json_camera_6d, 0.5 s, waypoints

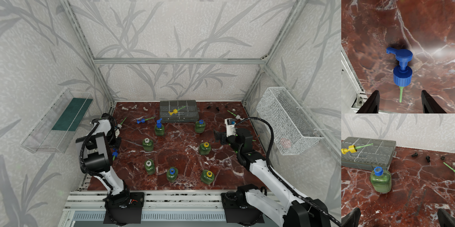R 301 97 817, -18 -42 89, 98 -16 12, 92. L -358 223 878, -13 72 68, 99 10 8, 50. Camera 886, -1 -64 -77
{"right": {"position": [0.301, 0.097, 0.817], "rotation": [-0.092, -0.894, -0.439, 0.980, -0.159, 0.119], "gripper": 0.092}, "left": {"position": [-0.358, 0.223, 0.878], "rotation": [0.006, -0.685, 0.729, 0.992, 0.097, 0.083], "gripper": 0.050}}

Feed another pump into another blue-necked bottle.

{"right": {"position": [0.302, 0.097, 0.818], "rotation": [-0.092, -0.894, -0.439, 0.981, -0.158, 0.117], "gripper": 0.092}, "left": {"position": [-0.361, 0.262, 0.913], "rotation": [0.050, -0.612, 0.789, 0.996, 0.088, 0.005], "gripper": 0.050}}
